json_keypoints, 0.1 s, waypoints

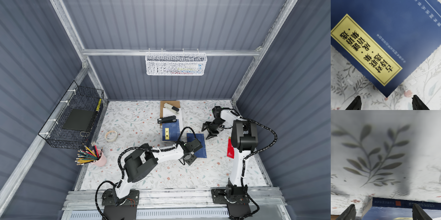R 386 -242 24, -12 39 -91, -97 -24 3, 65. L 223 -95 30, 22 -26 -94, -76 -65 0, 61. Camera -98 55 913, 63 -1 -78, -1 -100 0
{"right": {"points": [400.5, -289.0, 133.6, 426.9, -231.4, 23.1, 344.1, -252.3, 25.5]}, "left": {"points": [196.2, -63.9, 142.8, 192.3, -121.1, 29.8, 254.0, -68.1, 30.2]}}

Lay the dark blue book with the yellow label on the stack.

{"right": {"points": [402.5, -287.5, 131.7, 431.8, -231.6, 21.1, 348.6, -252.3, 21.8]}, "left": {"points": [197.1, -64.0, 137.0, 193.1, -122.4, 24.4, 255.6, -68.7, 24.5]}}
